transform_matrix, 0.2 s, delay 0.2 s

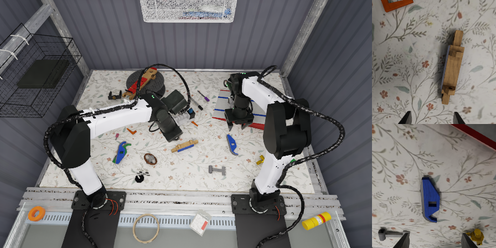R 288 -237 94, -13 -3 -99, 16 -99 1, 53. L 246 22 97, 16 -20 -97, -84 -54 -2, 42. Camera -189 -47 818, 56 3 -83, 3 -100 -1
right matrix: 0.978 0.163 -0.127 0.288 0.161 -0.987 -0.027 -0.237 -0.129 0.006 -0.992 0.094; gripper: 0.053
left matrix: 0.512 -0.844 0.158 0.246 -0.820 -0.535 -0.204 0.022 0.257 -0.025 -0.966 0.097; gripper: 0.042

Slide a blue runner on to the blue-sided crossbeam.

right matrix: 0.958 0.153 -0.244 0.275 0.149 -0.988 -0.037 -0.231 -0.247 -0.001 -0.969 0.067
left matrix: 0.414 -0.903 0.116 0.238 -0.870 -0.430 -0.240 -0.007 0.267 -0.002 -0.964 0.069; gripper: 0.043
